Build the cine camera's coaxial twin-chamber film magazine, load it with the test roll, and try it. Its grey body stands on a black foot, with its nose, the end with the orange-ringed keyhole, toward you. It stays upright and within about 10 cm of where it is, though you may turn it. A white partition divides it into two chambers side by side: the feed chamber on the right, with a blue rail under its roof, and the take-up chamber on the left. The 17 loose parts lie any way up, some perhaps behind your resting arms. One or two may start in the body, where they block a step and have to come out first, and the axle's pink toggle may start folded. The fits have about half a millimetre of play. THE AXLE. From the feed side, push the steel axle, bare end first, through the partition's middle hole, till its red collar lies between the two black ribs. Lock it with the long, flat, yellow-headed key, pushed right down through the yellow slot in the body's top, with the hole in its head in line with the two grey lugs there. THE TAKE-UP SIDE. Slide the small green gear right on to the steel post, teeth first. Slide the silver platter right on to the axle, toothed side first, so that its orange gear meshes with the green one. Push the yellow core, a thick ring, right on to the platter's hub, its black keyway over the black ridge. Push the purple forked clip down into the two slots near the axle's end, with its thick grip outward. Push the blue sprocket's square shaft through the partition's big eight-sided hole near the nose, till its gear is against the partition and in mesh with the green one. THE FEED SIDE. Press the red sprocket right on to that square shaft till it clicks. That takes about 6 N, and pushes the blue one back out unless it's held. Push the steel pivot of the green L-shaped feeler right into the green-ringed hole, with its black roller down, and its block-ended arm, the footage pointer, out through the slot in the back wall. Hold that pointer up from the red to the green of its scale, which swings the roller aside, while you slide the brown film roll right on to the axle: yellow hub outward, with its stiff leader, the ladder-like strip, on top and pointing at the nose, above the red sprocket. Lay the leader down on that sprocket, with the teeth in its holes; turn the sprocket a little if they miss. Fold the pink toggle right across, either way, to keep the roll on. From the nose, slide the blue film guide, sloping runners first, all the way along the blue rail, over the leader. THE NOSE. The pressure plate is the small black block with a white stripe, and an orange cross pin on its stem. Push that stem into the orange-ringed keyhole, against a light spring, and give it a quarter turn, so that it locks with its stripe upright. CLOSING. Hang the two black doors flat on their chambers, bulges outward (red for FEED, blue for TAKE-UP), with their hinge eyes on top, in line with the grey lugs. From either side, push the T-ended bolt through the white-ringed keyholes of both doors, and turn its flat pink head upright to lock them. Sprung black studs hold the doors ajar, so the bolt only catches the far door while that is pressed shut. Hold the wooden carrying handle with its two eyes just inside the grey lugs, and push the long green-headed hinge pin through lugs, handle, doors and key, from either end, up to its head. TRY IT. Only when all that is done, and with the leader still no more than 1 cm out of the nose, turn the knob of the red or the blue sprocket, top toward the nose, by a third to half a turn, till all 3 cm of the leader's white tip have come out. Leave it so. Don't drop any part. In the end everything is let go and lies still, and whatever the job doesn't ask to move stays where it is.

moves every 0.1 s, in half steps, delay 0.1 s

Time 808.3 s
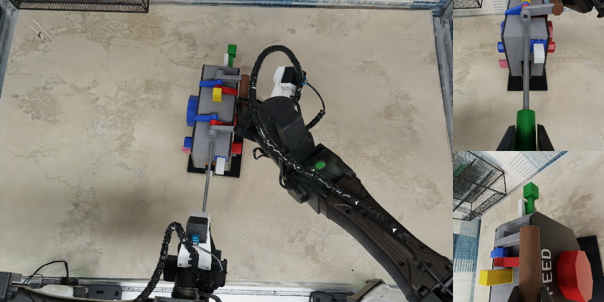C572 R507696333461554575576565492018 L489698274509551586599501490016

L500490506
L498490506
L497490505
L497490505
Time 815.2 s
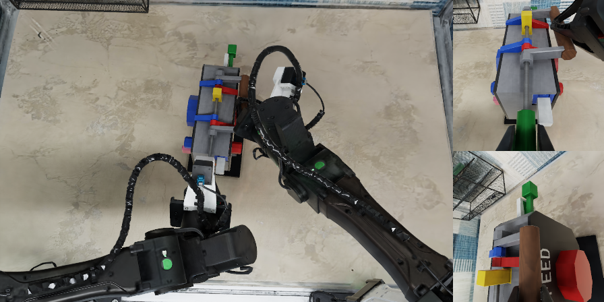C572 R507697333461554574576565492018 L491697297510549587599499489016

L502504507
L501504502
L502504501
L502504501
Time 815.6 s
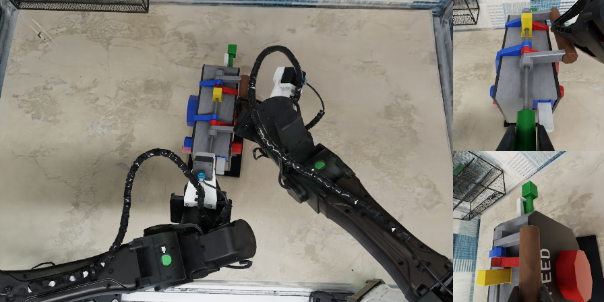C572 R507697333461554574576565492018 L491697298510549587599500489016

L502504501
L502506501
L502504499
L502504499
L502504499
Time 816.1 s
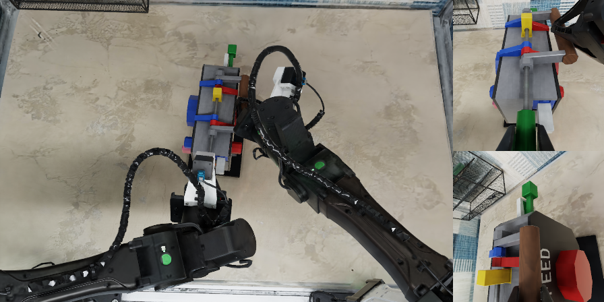C572 R507697333461554574576565492018 L491697298510549587599499489016

L501504498
L501504498
L502504499
L502504499
L503504505
L503504511
L504504516
L504504518
L503504519
L505504520
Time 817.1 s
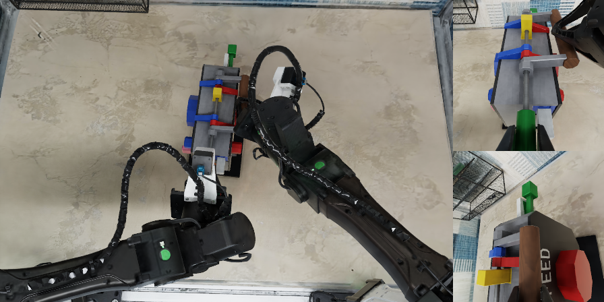C572 R507697333461554574576565492018 L491697300511549586599498489016

L504504516
L504504509
L503504505
L503504505
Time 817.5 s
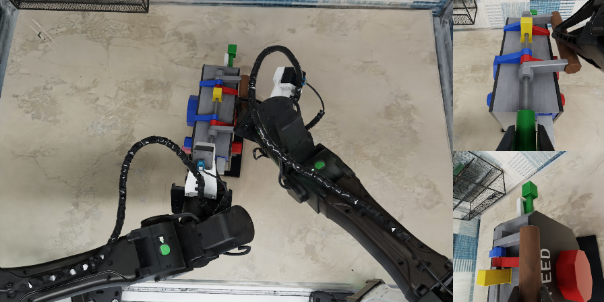C572 R507697333461554574576565492018 L491697302511549586599498489016

L503504505
L503504505
L503504503
L501504502
hold
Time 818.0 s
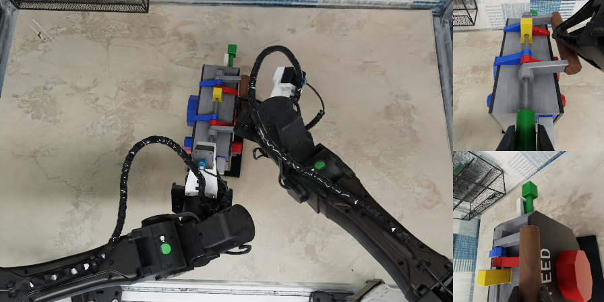C572 R507697333461554574576565492018 L492697302510549587599499489016

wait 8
L502502507
L502502515
L502502515
L504502516
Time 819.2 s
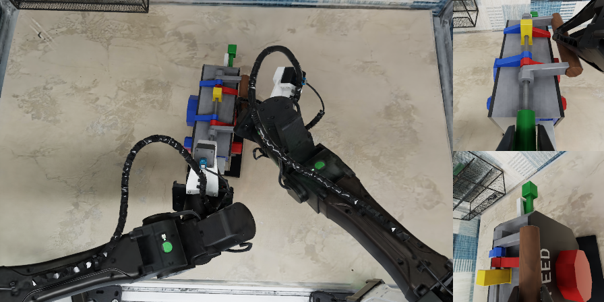C572 R507697333461554574576565492018 L492697304510549587599499489016

L504502518
L503502519
L502504523
R495500497 L502504523
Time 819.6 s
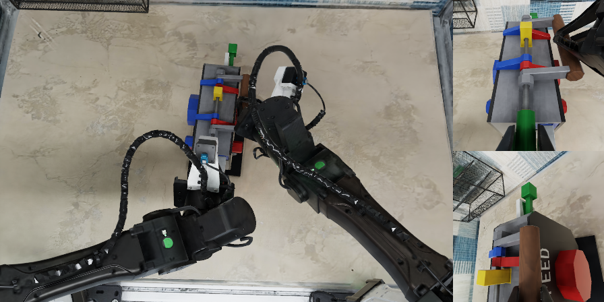C572 R507697333462554575576564492018 L492697306510548587599499489016

R497500497 L501504519
R495500497 L499504512
R495502497 L499504510
R495502495 L498504506
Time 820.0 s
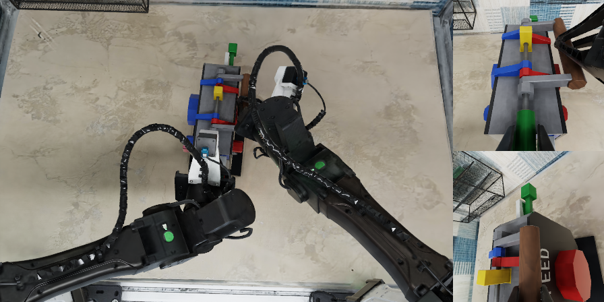C572 R508697333463554575576564492018 L493697308510548587599498489016

R495502495 L498504501
R495502497 L498504501
R495502495 L498504499
R495500497 L498504499
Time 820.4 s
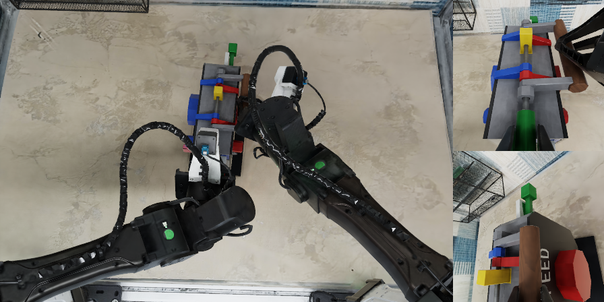C572 R508697333463554575576564492018 L493697309510548587599498489016

R495502497 L496504499
R495502497 L497504497
R495502497 L497504497
R495502497 L497504497
R495502497 L497504497
R497502497 L497502497
R497502497 L496502499
L496504499
L497502497
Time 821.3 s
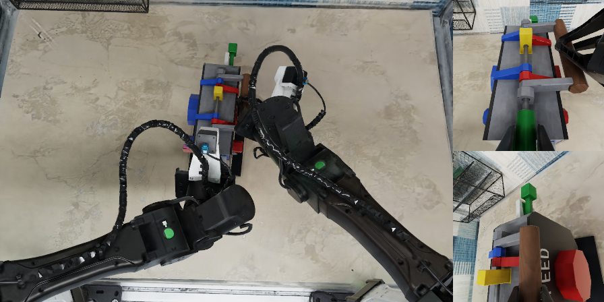C572 R508697333463554575576564492018 L493697309510549587599498489016

L497502497
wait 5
L499502504
L501502511
L502502515
L501502521
L502502525
L503504528
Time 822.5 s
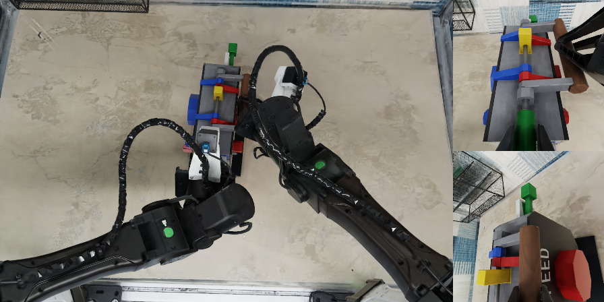C572 R508697333463554575576564491018 L493697309511549586599499488016

L502504525
L502504523
L502504517
L502504515
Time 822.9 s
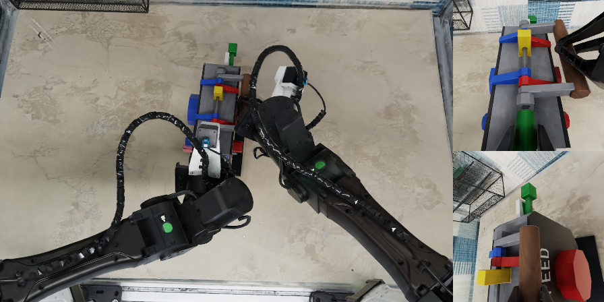C572 R508697333463554575576564491018 L493697311512550586599499487016

L502504515
L501504513
L500504506
L501504504
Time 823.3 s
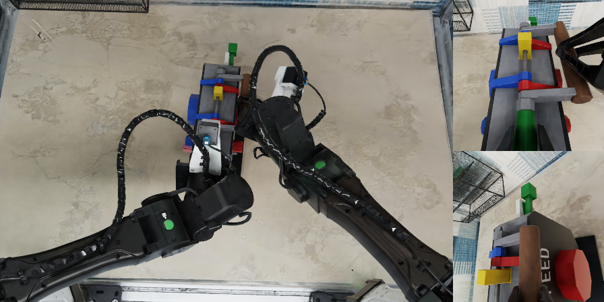C572 R508697333462554575576565491018 L493697312511550586599499488016

L501504504
L501504504
L501504504
L501504504
L501504504
L501504504
L501504504
L501504504
R500504500502502509490 L501504504500498500514
R500508500502502517490 L501504504500498500514
R500510500503502526490 L503498503503498497509
R500512500503500528490 L507492498
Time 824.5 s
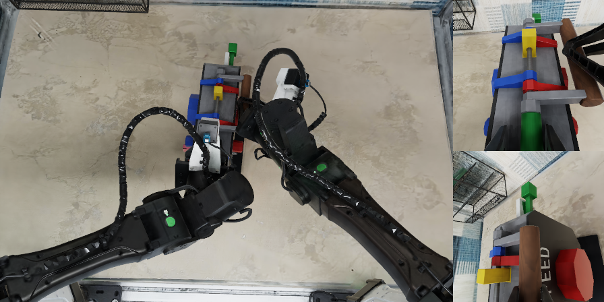C572 R508698333459551576571570492018 L492698313509551586599501489029

R500508500501500521490 L507492498
R498504499501500511490 L507492498
L507488488
L508484477
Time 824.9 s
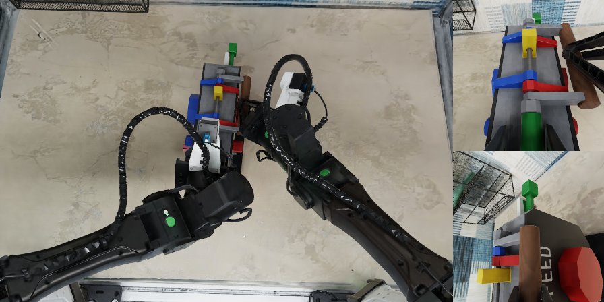C572 R508699333455547576565575493018 L492698313509551586599501489029

L506484479
R503500503 L502480476
L498476477
L496474476
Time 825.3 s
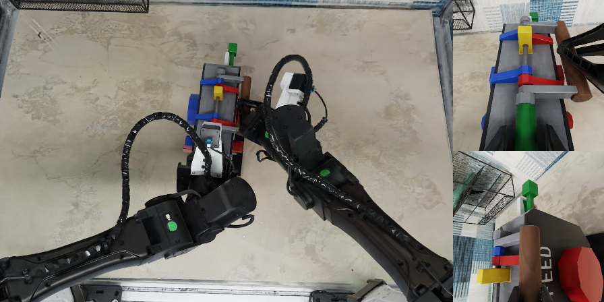C572 R508699333455546576565576493018 L493698311509550586599501489029

L496472476
L494468476
L494466476
L495462480504500493500
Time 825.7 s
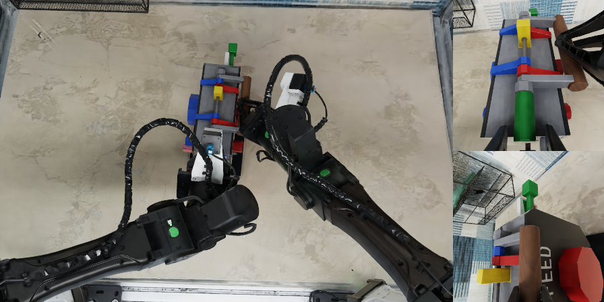C572 R508699333455546576565576493018 L493700307508552585599505488029

L497456489505498489500
L499452496508496486500
L501450498509496484500
L502448499509496482500
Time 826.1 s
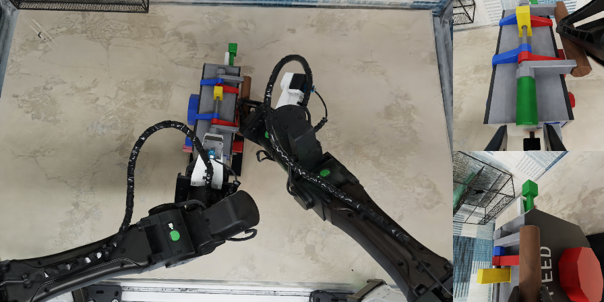C572 R508699333455546576565576493018 L492700306507554584599507487029

L502448499509496482500
L502452501509496484500
L499468502507496489500
L499486504
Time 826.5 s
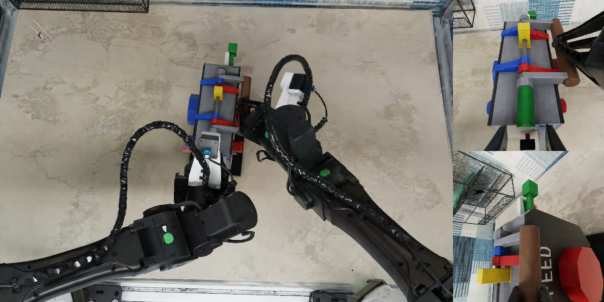C572 R508699333455546576565576493018 L492694306510550586599500488029

hold
hold
hold
L502504501
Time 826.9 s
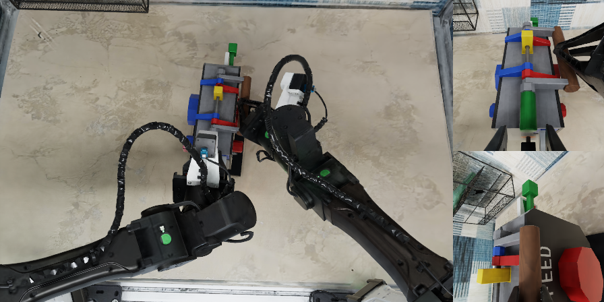C572 R508699333455546576565576493018 L492693306510549586599499489029

L504502501
L502504501
L502504501
L502504501
L502504501
L502504501
R500500500500500500540 L500504500
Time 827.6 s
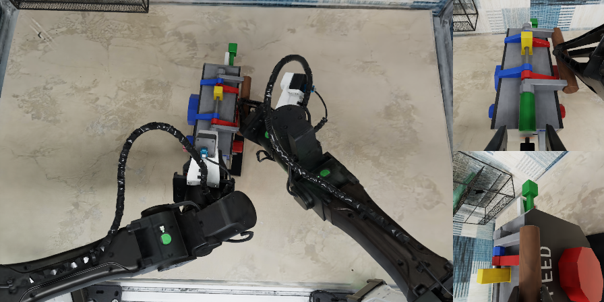C572 R508699333455546576565576493018 L492693306510549587599499489029

R500500500500500500540 L500504500
R500500500500500500537
R499496502499500502508
R499494502
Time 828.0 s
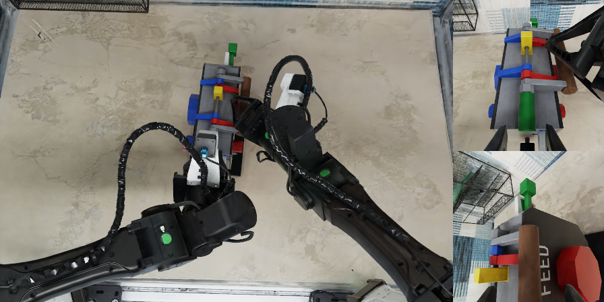C572 R508699333455547576565575492062 L492694306510549587599499489029

R498496501
R498494501
R498494501
R499494502
R499494502
R502490492
R503486482
R509480475
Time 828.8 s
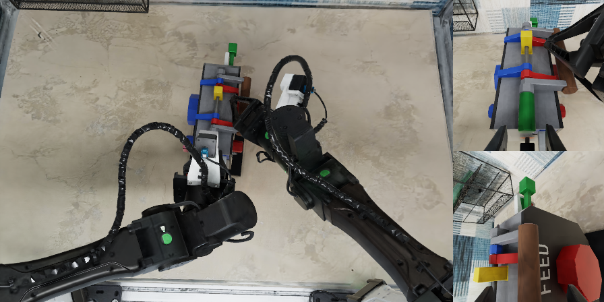C572 R508699332454547575565576492062 L492694306510549587599499489029

R513480475
R513488475
R510504480
R509512482
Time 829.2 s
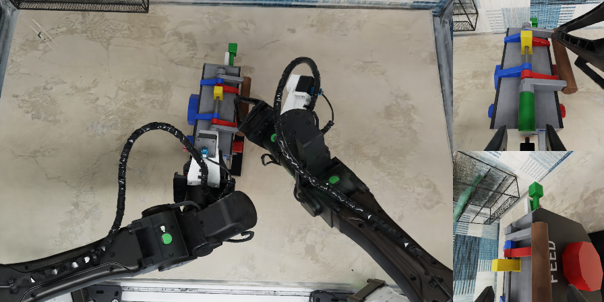C572 R509694330454545576563577493062 L492694306510549587599499489029

R507510481
R510504478
R510498478
R509500482
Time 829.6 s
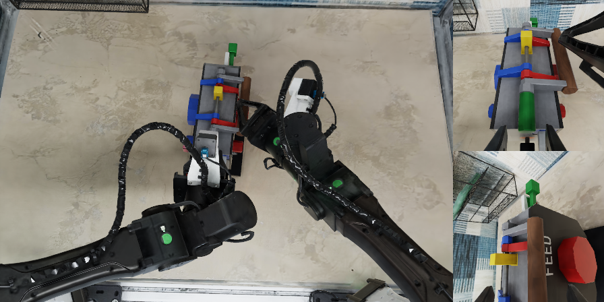C572 R511694328454546576564577493062 L492694306510549587599499489029

R506506487
R503512490
R502514492
R502512492
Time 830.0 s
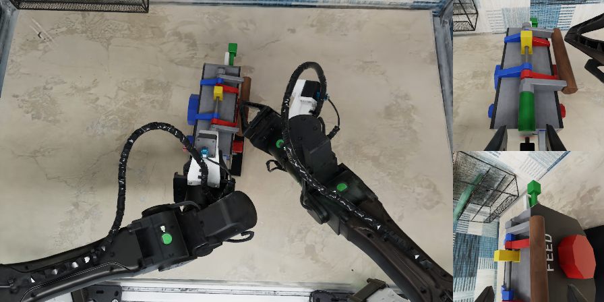C572 R511694327454546576564577493062 L492694306510549587599499489029

R502510494
R503504497
hold
R502496501
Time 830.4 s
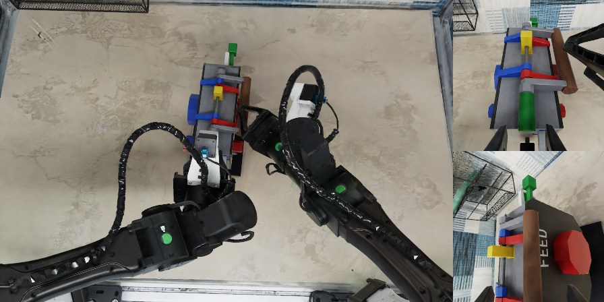C572 R511695326454547575565576492062 L492694306510549586599499489029

hold
hold
hold
R512502507498494514500
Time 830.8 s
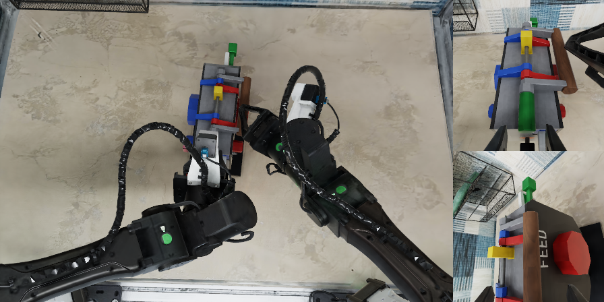C572 R511695326455547576565576492062 L492694306510549586599499489029

R527506515496488530500
R523508521495480542500
R508500525499474551500
R481490518502464554477
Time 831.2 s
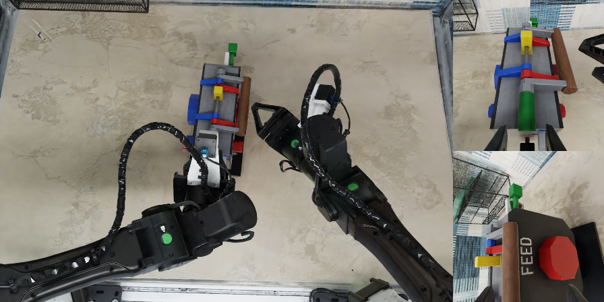C572 R519699329448543573554584489062 L492694306510549586599499489029

R471494515503458557477
R473500507502456554487
R483500502503454552500
R489496487505452549500
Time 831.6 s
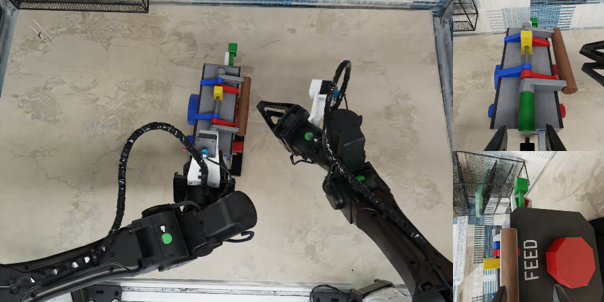C572 R517702331428530563533594493040 L492694306510549586599499489029

R496494478508448548500
R505500460507444543500
R510506449508442539500
R512514433508440531500
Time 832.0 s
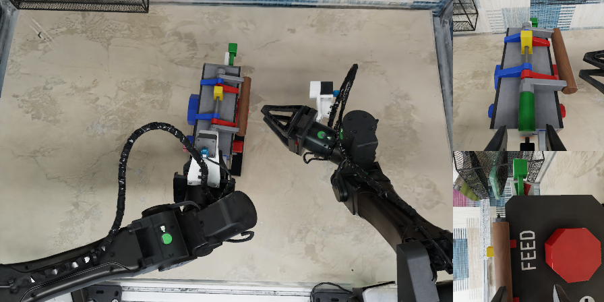C572 R520706329413513548512599495040 L492694306510549586599499489029

R509516426510440523500
R507510434510448517500
R492508444511458511500
R481510456511466507500
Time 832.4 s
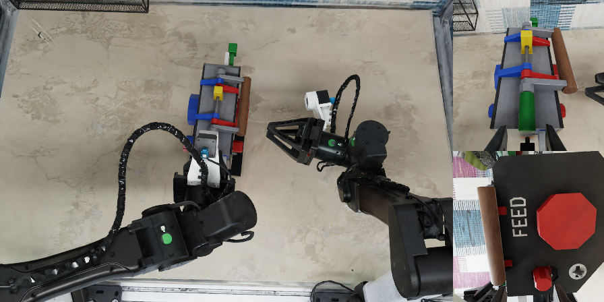C572 R521709321404503528502600497040 L492694306510549586599499489029

R478514465507474504500
R479518472503478503500
R480518476501482502500
R482518481501484502500
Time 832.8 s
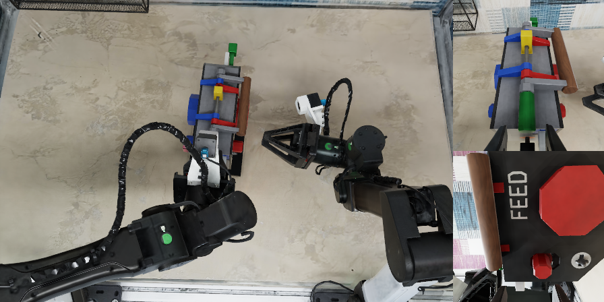C572 R518710318402500519500600500040 L492694306510549586599499489029

R484518483502486501500
R486518484500486500500
R487518486500486500500
R490518489500488500500
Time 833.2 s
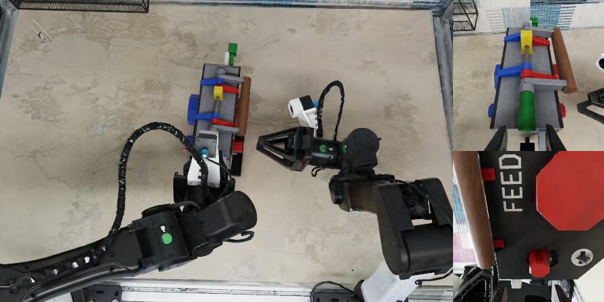C572 R516712316401500514500600501040 L492694306510549586599499489029

R493516494500492500500
R497510497502494501500
R499508498502494501500
R499510498
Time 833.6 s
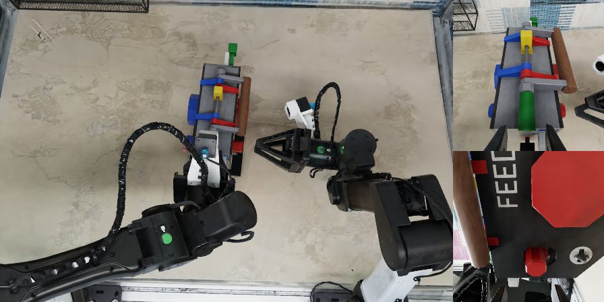C572 R515712315401499513499600501040 L492694306510549586599499489029

R499512498
R498508499
hold
hold
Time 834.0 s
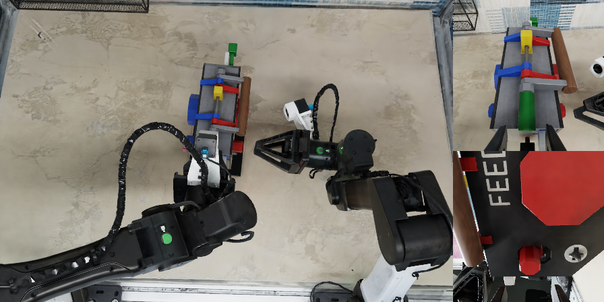C572 R515714315401499511499600500040 L492694306510549586599499489029

hold
hold
hold
hold
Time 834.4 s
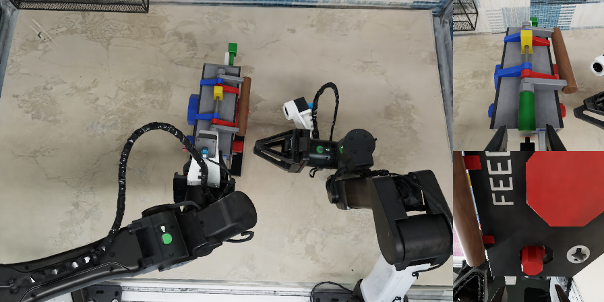C572 R515713315401499510499600501040 L492694306510549586599499489030

R487502503500500500506
R474502505500500500506
R474502503
R475502508
R480504511
